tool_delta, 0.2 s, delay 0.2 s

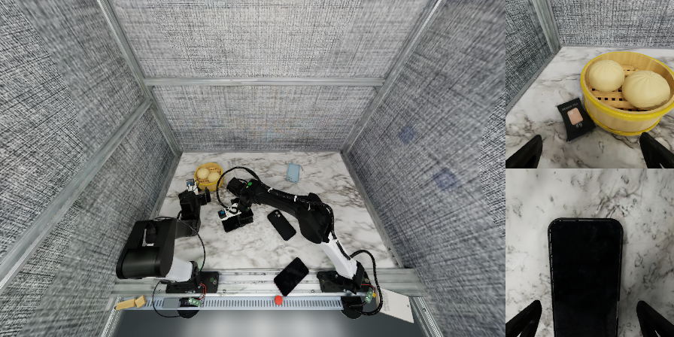R -70 758 322, -30 95 -9, -40 -4 91, 93. L -291 704 439, -22 36 91, 97 5 22, 94. Camera 795, 0 77 64, 100 0 0

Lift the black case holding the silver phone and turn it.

R491497519503498501501 L500500500
